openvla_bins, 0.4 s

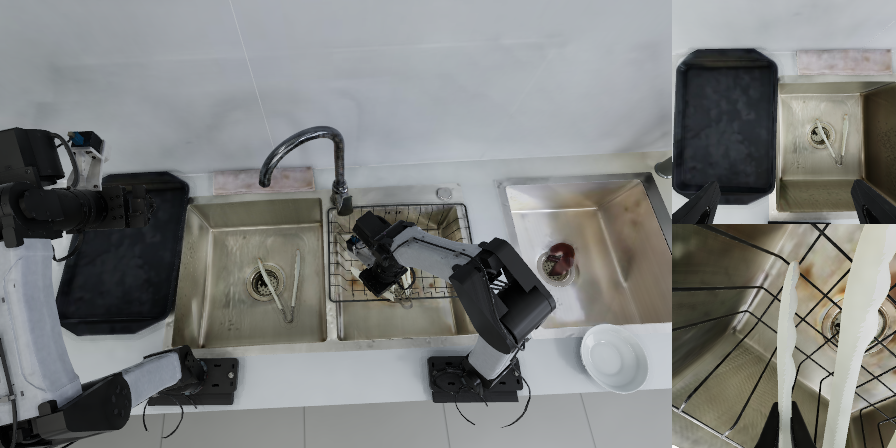R 100 157 896, -11 55 83, 76 -49 42, 8. L -374 -31 634, -1 -9 100, 100 -4 1, 95. Camera 885, -1 -37 -93

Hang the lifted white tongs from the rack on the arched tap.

114 112 95 117 130 157 0 161 129 126 142 139 147 161
